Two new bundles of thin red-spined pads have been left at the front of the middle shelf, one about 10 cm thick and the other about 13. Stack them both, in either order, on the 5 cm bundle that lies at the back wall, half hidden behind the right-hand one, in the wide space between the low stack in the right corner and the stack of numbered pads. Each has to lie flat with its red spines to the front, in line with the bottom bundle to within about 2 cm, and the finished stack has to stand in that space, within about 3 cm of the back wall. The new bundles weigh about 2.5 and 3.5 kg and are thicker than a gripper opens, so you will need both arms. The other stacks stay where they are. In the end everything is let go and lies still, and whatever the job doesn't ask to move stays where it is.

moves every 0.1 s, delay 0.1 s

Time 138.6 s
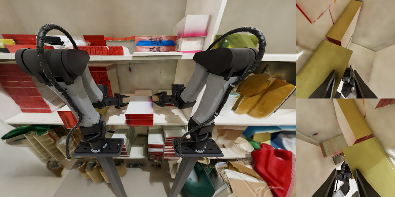C529 R509574388421526556500591458044 L466577388572529563500410543042

R514528506482514491500 L490520508475492507500
R514527511485514491500 L490521508480491508500
R514530513485516491504 L491525509481490510505
R514528516487517490500 L491527509482489511505
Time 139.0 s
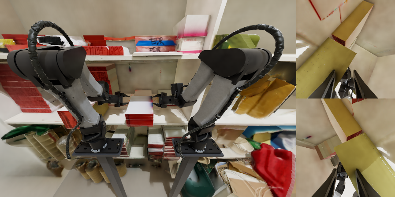C529 R508579386424537553503584446045 L466578389571541557500419558045

R515526518488518490500 L491528509481489511500
R515523518490517490500 L491526508483490510500
R514521517491517491500 L492525507484490509500
R513522517490517490500 L492524506484490509500
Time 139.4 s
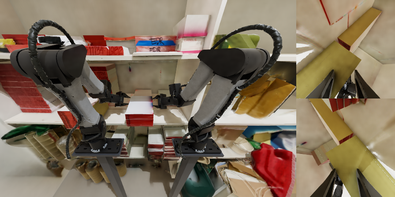C529 R509581386426542554503581441047 L466581390568549555502424565046

R512525517489518489500 L493525506483490509500
R512527516487518488500 L494527505482490510500
R512530514486518488500 L495529503481490511500
R512526510489514489500 L495529500483491510500
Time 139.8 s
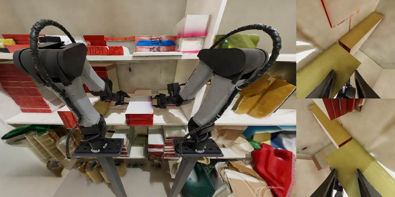C529 R509584389433549556501576435047 L466581392565553554501428570047

R512519509493511491500 L495530498485492509500
R511514509496509493500 L495529495486493508500
R511512509497508493500 L495524495489495507500
R511511509498508493500 L495520496491496507500
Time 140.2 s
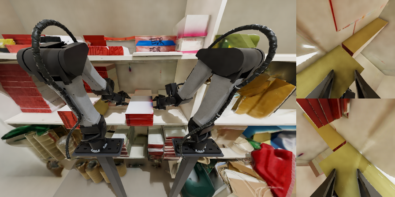C529 R509587388436553556501573431047 L466584393562558552500433574047

R511510510498508493500 L495519497492496506500
R511508510499508494500 L495518497492496506500
R510505510501507495500 L495515498494496506500
R510501509502506496500 L495512499495497505500
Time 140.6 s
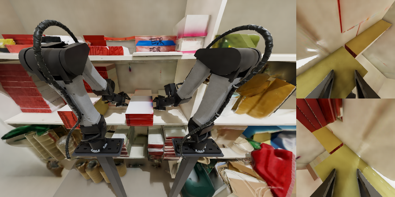C529 R509589388438556555502570429047 L466586392561561551500436577047

R509500509502506497500 L495510500496497505500
R508498508503505498500 L495506501498498504500
R506498506502504499500 L495501503501498503500
R504498504 L495498504502498502500
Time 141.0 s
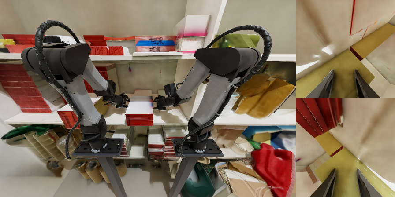C529 R511589390442558557501571430047 L466589390559565548501441580047

R502497503 L496497505503499502500
R501497502 L496497505503499502500
R500497501 L496497505503499501500
R500497501 L496497505503499501500
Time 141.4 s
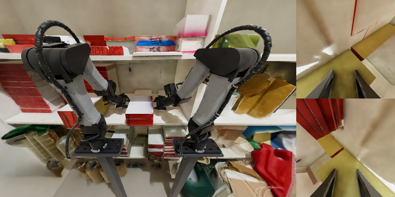C529 R511589390443558558501571430047 L466589390558566548501441580047

R500497501 L496497505503499501500
R500498500 L496497505
L497497505
L498497504
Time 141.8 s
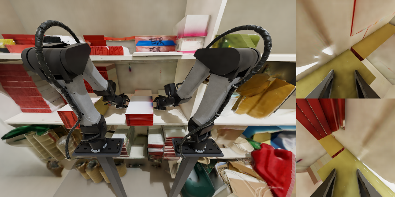C529 R511589390443557558500572430047 L466589390558566548502440580047

L498497503
L498498502
L498498502
L499499501
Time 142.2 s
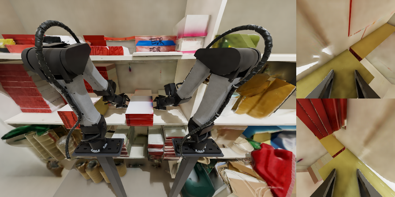C529 R511589391442557559500572431047 L466589391558565549502439579047

L499499501
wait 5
R498503504499501498500 L501501505499498500500
R497504508497503497500 L502502508
R496504510497503497500 L503502509498497501500
R493504509497503497500 L506503506497498500500
R491506504497501498500 L510505502497499500500
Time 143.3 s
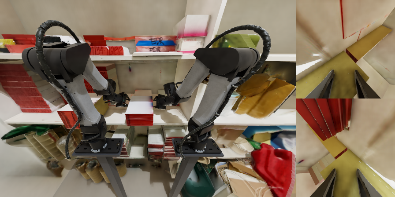C529 R510588393444557560499572431047 L465587394556565552501437578047

R490507501497501498500 L512506500497499499500
R490506501497501498500 L512506499497499499500
R489504503 L514506498497500499500
R489503503 L514506496497501498500
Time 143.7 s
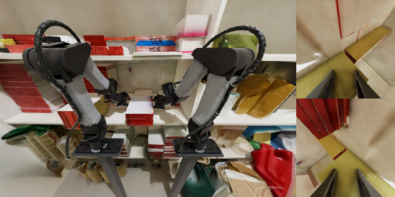C529 R509589393446559560499571430047 L466588395553566553500437578047

R490502502 L514506495497502497500
R490501501 L514505494497503496500
R490500501 L514505494497504495500
R490500501 L515505493497504495500
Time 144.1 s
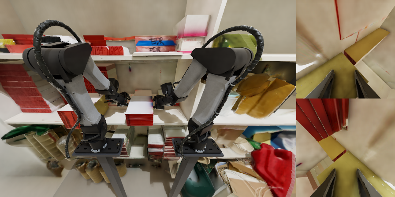C529 R509590393448560561498571429047 L466588395551567554500437578047

R490500501 L515505494497504495500
R490499500499497501500 L514504493497504495500
R490498499500496501500 L514504493497504495500
R490497498501496502500 L514503492497504495500
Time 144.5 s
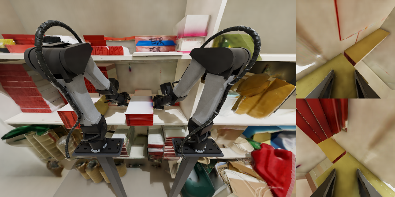C529 R509591394450561561499570428047 L466588396550567554499437578047

R490497498501496502500 L514503492497505495500
R491496498501496503500 L514502492497505495500
R491496498501496503500 L514502491497505496500
R490496497501496503500 L514502491497505496500
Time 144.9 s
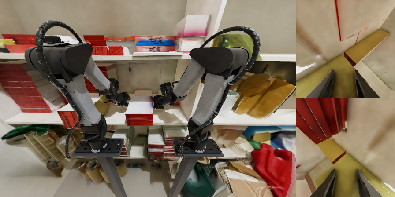C529 R509591394450562561499570428047 L466589396550567555499437578047

R490496497501496503500 L514502491497505496500
R484489494502491506500 L516498487497509492500
R477481491503485510500 L519495483497514488500
R460459490510478517500 L533482481500521482500
R443436489516470524500 L548468478503527476500
R439420493522470527500 L550459483507527476500
R436405496528469530500 L552449487512529475500
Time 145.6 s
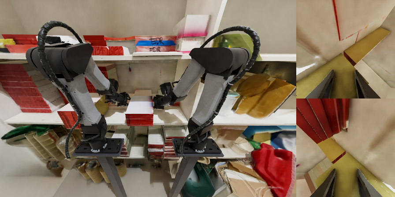C529 R509591394449561561500570429047 L466589396552566554500437577047

R436404495528469530500 L551448487512529475500
R437403494529469530500 L551447486513529475500
R437401494531469530500 L551445485515528476500
R438398493532469530500 L551443485516528476500
R438396491534470530500 L550441484518528476500
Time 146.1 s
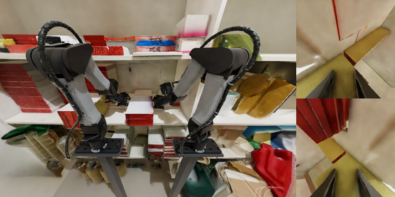C529 R509590394449561561500570429047 L466588396553565554500436577047

R439393490535470530500 L550439483520528477500
R439391489537470530500 L550438483521529477500
R439390488537470529500 L550437483521530477500
R439389487539470530500 L551436483522530478500
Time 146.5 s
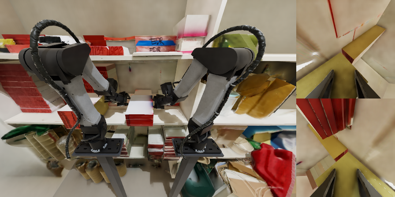C529 R509588393448558563500573432047 L466586395553563557500432574047

R438386487540470530500 L551435482523531478500
R438384485541470530500 L551433482525531478500
R438382485541471530500 L552432482525532479500
R438379484542471530500 L553430482526533479500
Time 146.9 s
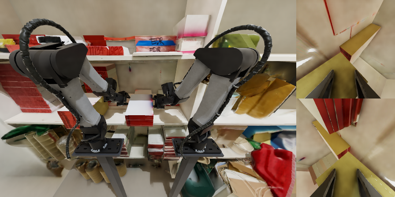C529 R509586393447554565500577437047 L466583394553559561500428569047

R438377483543470530500 L553429482527533479500
R438375482543470531500 L553428482528534479500
R438373481544469531500 L554427482528535480500
R438372481544469531500 L554426481528535480500
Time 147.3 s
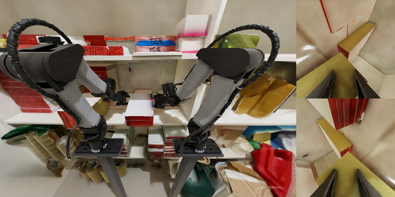C529 R509584392447551568500580441047 L466581393553556564500425566047

R438370480545468532500 L555425481529536480500
R437369479545468532500 L555424481530536481500
R437368478546468532500 L555424481530537481500
R437366477546468532500 L556423480530537481500
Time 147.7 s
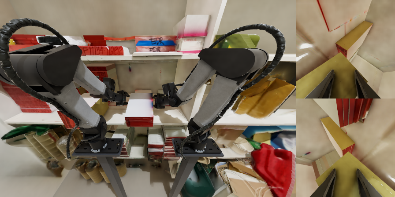C529 R509582391447547571500583444047 L466579392553553566500422562047

R437365477546467532500 L556422480530538481500
R437364476546467533500 L556421480531538481500
R437362476547466533500 L557420480531539482500
R437361476547466533500 L557419480532539482500
